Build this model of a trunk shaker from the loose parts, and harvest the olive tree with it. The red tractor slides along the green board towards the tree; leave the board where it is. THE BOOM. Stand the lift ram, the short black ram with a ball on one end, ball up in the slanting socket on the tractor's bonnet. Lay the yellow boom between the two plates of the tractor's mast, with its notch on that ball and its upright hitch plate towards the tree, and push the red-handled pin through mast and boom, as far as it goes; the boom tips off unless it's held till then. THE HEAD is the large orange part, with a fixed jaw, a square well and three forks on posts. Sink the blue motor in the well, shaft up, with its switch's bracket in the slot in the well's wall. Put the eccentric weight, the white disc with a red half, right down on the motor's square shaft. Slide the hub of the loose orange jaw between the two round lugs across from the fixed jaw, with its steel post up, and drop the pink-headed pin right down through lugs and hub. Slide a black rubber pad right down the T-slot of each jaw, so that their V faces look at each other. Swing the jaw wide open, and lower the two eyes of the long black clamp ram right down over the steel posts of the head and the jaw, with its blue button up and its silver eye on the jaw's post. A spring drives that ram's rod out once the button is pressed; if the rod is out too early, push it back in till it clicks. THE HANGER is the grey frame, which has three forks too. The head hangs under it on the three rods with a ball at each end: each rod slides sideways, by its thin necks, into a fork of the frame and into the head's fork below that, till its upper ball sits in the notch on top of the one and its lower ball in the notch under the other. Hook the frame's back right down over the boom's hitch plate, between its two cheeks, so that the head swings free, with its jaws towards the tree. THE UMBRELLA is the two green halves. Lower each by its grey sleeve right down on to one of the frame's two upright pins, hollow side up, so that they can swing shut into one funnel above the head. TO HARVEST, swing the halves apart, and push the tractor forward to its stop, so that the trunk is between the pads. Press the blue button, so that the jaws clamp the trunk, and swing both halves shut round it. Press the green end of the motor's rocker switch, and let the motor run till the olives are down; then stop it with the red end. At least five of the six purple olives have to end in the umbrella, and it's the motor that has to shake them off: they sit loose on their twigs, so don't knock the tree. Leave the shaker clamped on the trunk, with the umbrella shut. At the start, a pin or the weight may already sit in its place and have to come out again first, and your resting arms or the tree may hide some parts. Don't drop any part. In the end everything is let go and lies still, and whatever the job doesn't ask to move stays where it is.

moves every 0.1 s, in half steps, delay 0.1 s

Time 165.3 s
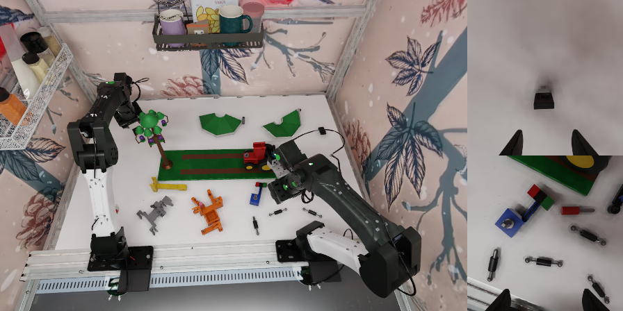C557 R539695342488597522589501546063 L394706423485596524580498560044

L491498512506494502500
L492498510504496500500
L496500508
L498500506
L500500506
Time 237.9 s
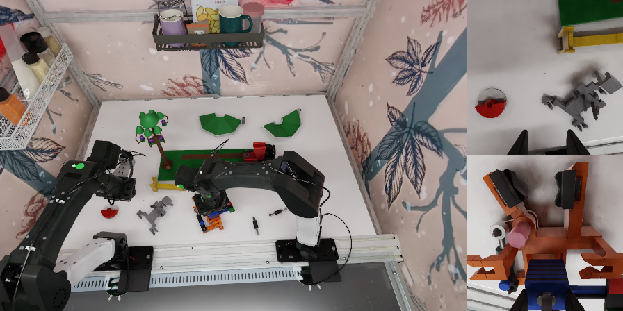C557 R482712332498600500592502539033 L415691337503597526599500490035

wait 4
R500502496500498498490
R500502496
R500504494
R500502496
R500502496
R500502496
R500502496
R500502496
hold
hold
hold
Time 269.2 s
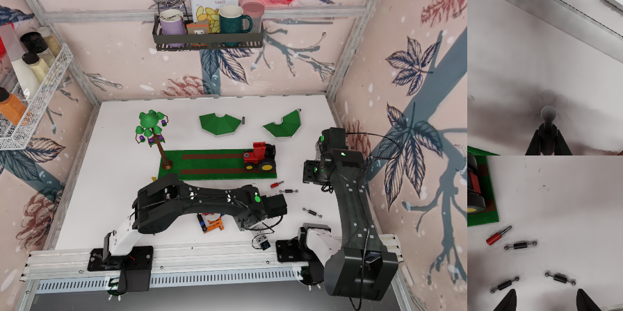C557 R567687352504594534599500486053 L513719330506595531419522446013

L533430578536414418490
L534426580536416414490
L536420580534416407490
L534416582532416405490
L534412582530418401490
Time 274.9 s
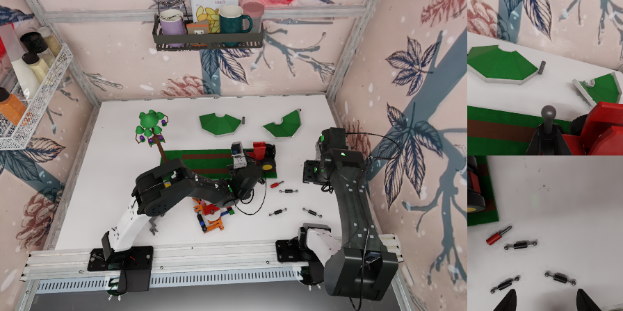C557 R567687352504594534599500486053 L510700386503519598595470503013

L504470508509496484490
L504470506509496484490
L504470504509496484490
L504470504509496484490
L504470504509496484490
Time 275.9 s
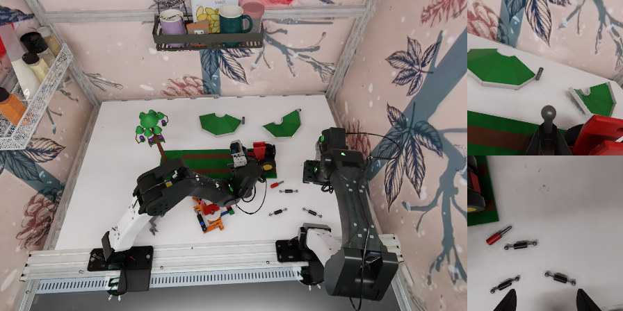C557 R567687352504594534599500486053 L510697387502515599593463504013

L500496498
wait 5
L500502500
L502506502
L502510502
L504514504498500502490
L504514504
L504514502
L502516502
L502518502
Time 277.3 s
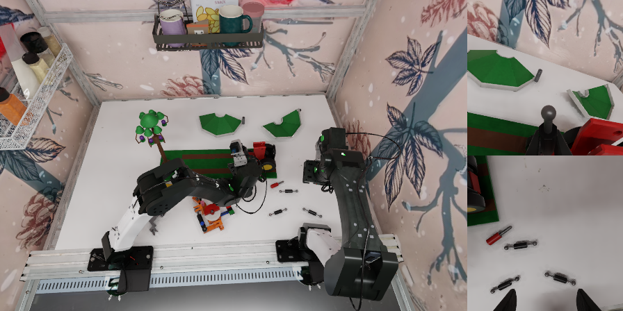C557 R567687352504594534599501486053 L510697388502515599593463504013

L502518502
L502518502
L500518502
L500514502
L500510500
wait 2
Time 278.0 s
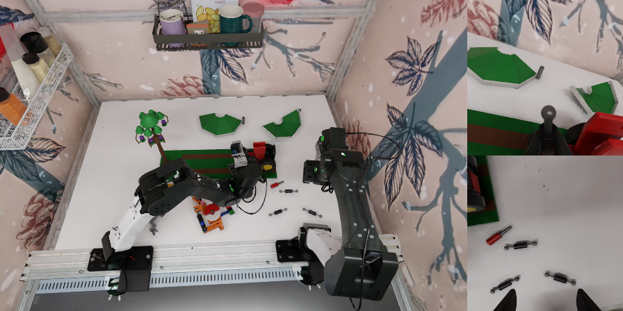C557 R567687352504594534599500486053 L510699388501516599593465504013

hold
hold
L500500502
L500502504
L500502504
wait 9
L502502500
L502504500
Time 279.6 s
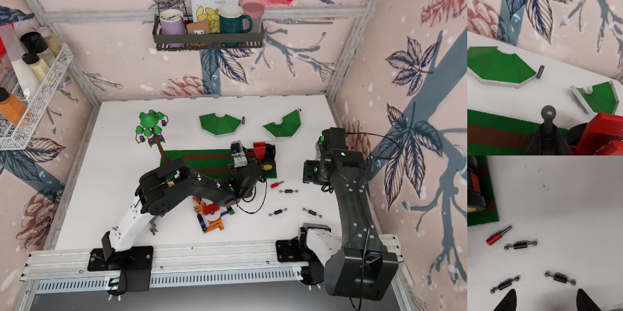C557 R567687352504594534599500486053 L510700388501516599593464504013

L504506500
L504506500500498502490
L504506500
L502506500
L504508498
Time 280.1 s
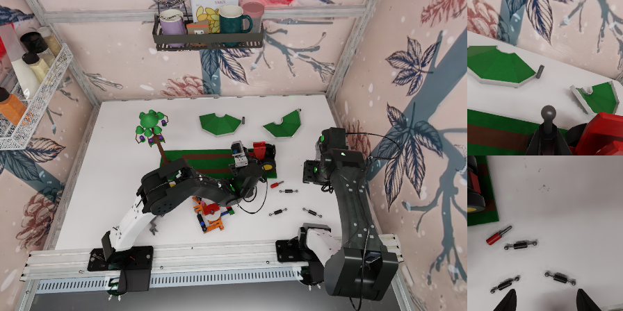C557 R567687352504594534599501486053 L511700389501516599593464505013

L504510498
L504514496
L502514496
L502514494
L500514494498502506490
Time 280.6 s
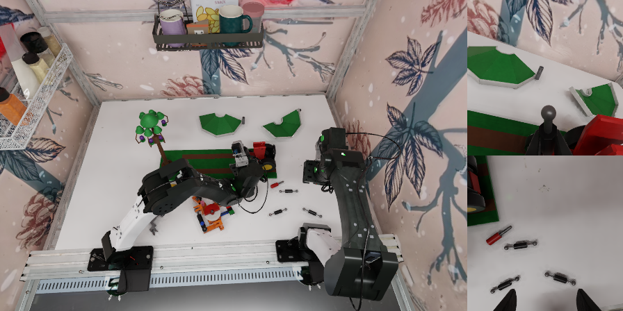C557 R567687352504594534599500486053 L511700389500515599593463505013

L500514494498502506490
L500514494498502506490
L500514494498502506490
L500514494498502506490
L500514496498502506490
L498514496498502506490
L498514496496502506490
L498514496496502506490
L496514498496500506490
L496512498498500506490
L494508498
L492504498
L490500498
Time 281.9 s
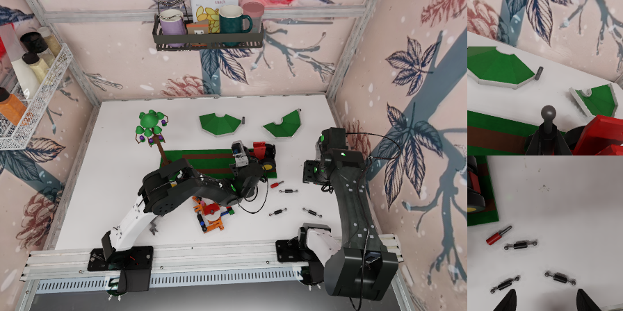C557 R567687352504594534599500486053 L511700389500514599593462505013

L490496498500500504490
L490490498
L490484498
L492484498
L494482498
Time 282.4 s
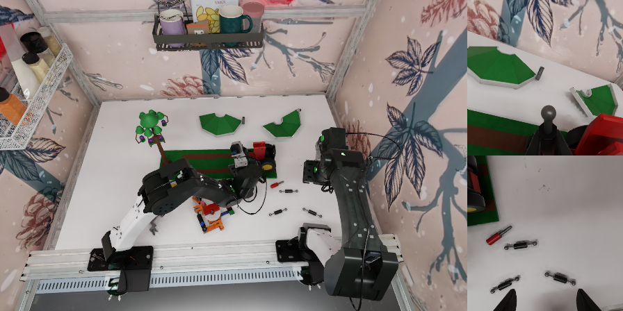C557 R567687352504594534599500486053 L510701388500514599593463505013

L496480500
L494476502
L494474502
L492472502
L492472502504496498490
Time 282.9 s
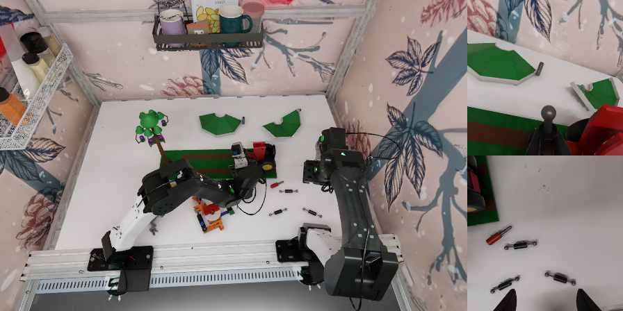C557 R567687352504594534599500486053 L511702388503516599594465503013

L494474500504496498490
L494474502504496496490
L496474502504496494490
L496476502504496494490
L500482502504496492490
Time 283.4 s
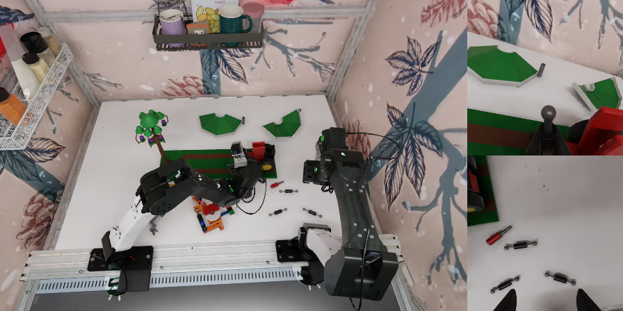C557 R567687352504594534599500486053 L509700388501516599594467505013

L504488502504500492490
L508494500502500494490
L508494500502502494490
L508496502502502494490
L506496502
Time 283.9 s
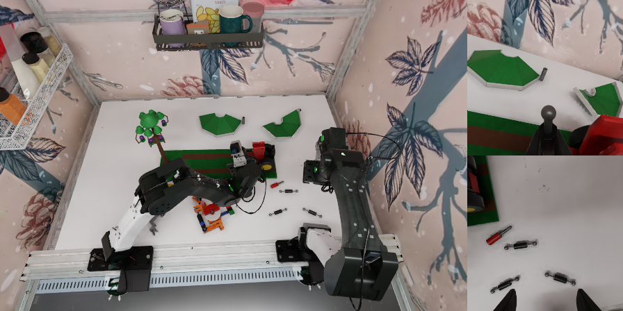C557 R567687352504594534599500486053 L509699388500515599594466506013

L506498502
L506502500
L506504500
L506504500
L504504500
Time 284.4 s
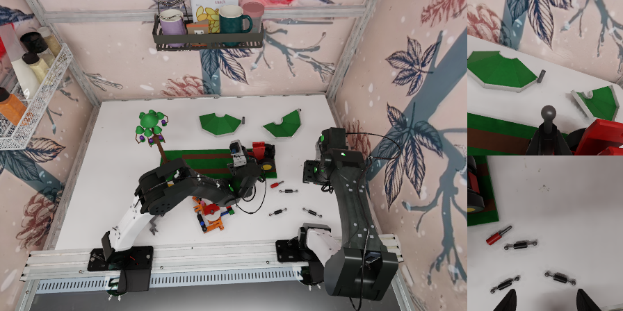C557 R567687352504594534599500486053 L509698388500514599593464505013

L504504502
L504504502
L504504500
L502506500
L500508500
L498508500
L498508498
L498508500
L498508500
L498508500
L500506498
L500506498
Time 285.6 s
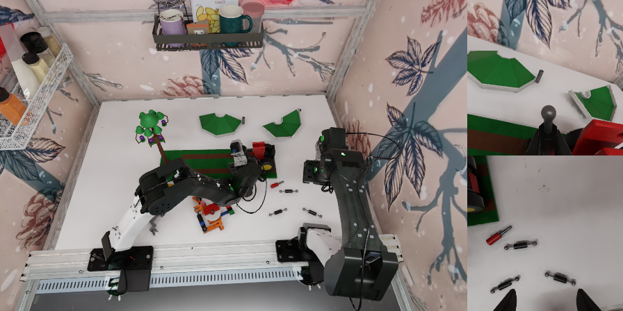C557 R567687352504594534599500486053 L510698389501514599593464504013

L498504500
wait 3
L500504498
L498506496498500502490
L498508496
L496510496
L496508498
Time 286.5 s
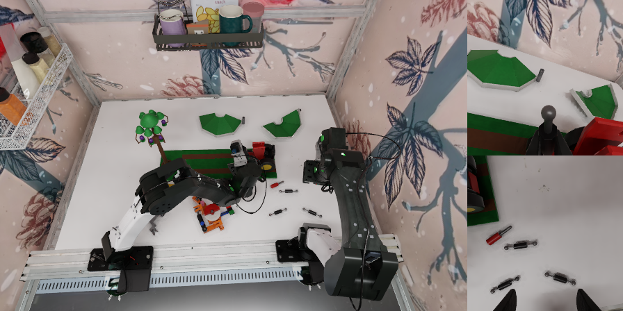C557 R567687352504594534599500486053 L510698388501514599593464505013

L496508498
L496508498
L496508498
L496508498
L496508498
L496506498
L496506498
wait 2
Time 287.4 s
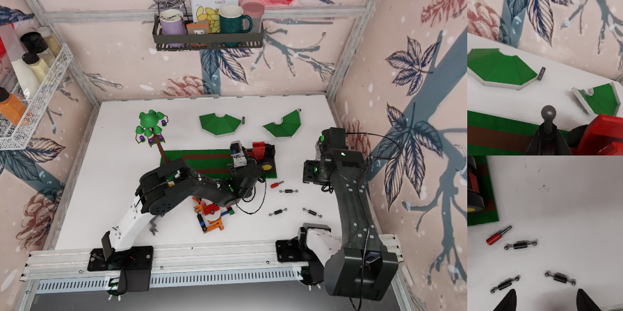C557 R567687352504594534599500486053 L509700388501515599593465505013

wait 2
L500500500500500502490
L502502500
hold
L504504500
L504502500
L506500500
L506500498
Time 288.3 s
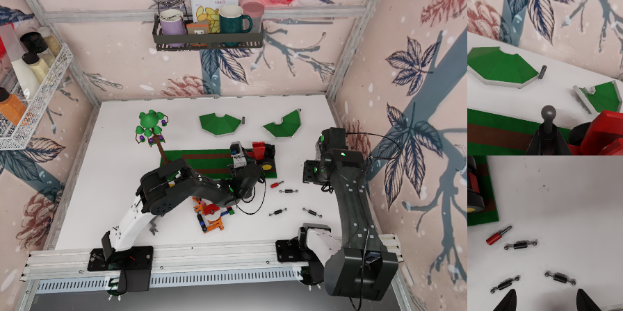C557 R567687352504594534599500486053 L509701388500515599594465505013

L508502498
L508504498
L508506500500500502490
L508506500
L510508500
L508508500
L506506500
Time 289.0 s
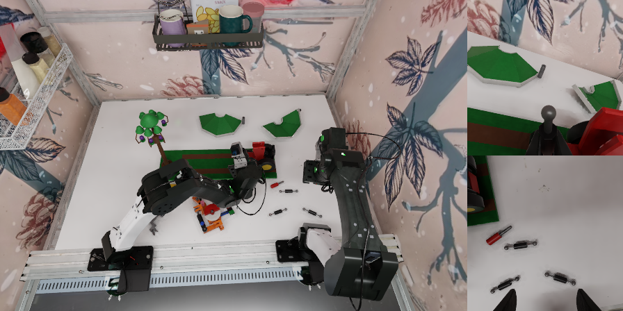C557 R567687352504594534599500486053 L510701388501515599594465505013

L504504500
L504502500
L504502500
hold
hold
hold
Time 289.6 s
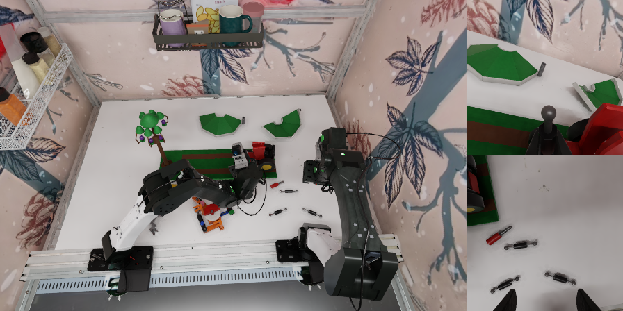C557 R567687352504594534599500486053 L511702388501516599594466505013

hold
hold
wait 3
L502502500
L504506500502500498490
L506512502
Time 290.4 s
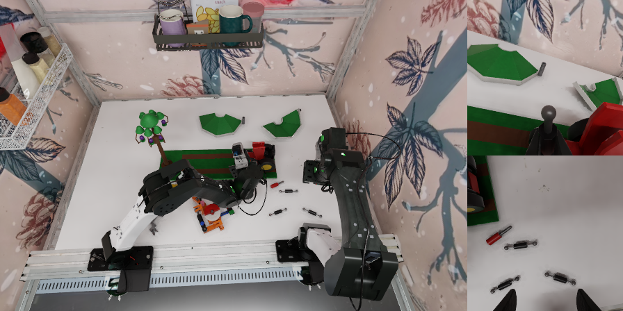C557 R567687352504594534599500486053 L511703388500516599594467505013

L506514502502500496490
L504508502
L504504502
L504506502
L504506502
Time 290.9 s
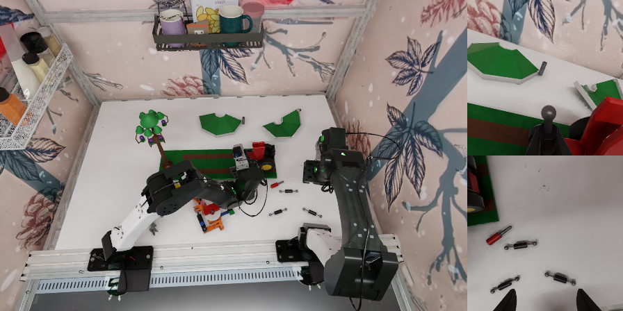C557 R567687352504594534599500486053 L511704388499514599594466506013

L504504502
L504506502
L504504502
L504504502
L504504502
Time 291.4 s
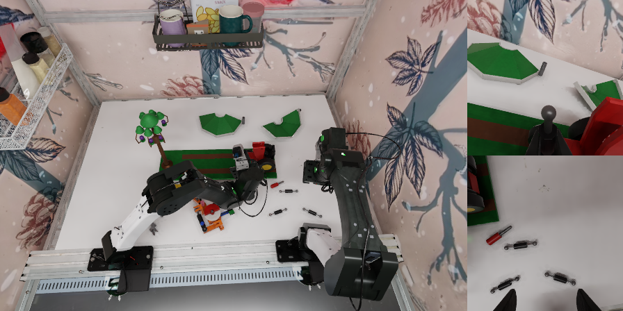C557 R567687352504594534599500486053 L511704388499514599593465506013

L504504500
L504504500
L504504500
L502504500
L504504500498504500527
L504504500498504500527
L502502498498502500520
L494494500
L492490500
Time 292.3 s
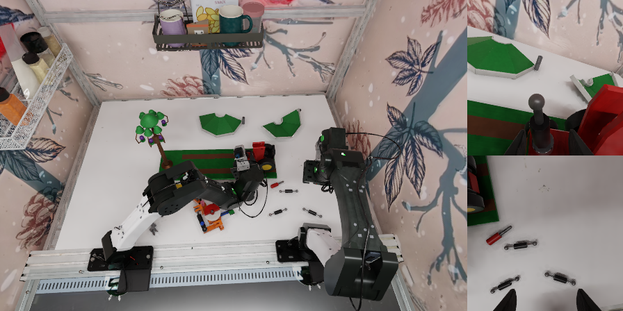C557 R567687352504594534599500486053 L513706388503516599594466503039

L492488500502496498500
L492488500
L492488502502496498500
L490482494
L489476485
L489468481502500496500
L491456480502502494500
